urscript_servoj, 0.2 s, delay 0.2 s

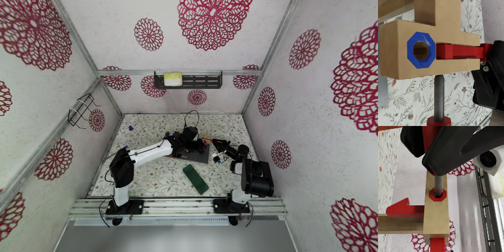R joints -13 90 20 70 -63 -89, 333 -228 181, 64 77 0, 0 0 100, 14. L joints -53 111 93 -22 14 -56, 291 -158 180, 22 -72 -66, -18 -69 70, 13. Camera -118 -61 887, 64 -1 -77, -1 -100 0
servoj([-0.2326, 1.5634, 0.3417, 1.2231, -1.0930, -1.5604]) # right
rq_move(215) # right
servoj([-0.9229, 1.9418, 1.6189, -0.3839, 0.2428, -0.9760]) # left
rq_move(216) # left

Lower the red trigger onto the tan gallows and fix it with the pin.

rq_move(255) # right
servoj([-0.9201, 1.9531, 1.6343, -0.3835, 0.2344, -0.9743]) # left
rq_move(255) # left
